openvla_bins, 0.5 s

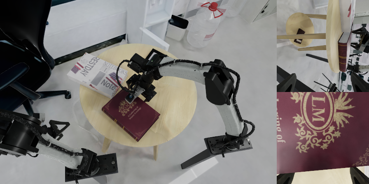R -3 9 958, -31 51 80, -75 -65 12, 94. L -324 165 841, 62 -22 76, 52 -61 -60, 94. Camera 879, 8 -48 -87

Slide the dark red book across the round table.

106 144 117 128 115 106 255 128 139 141 129 136 115 255
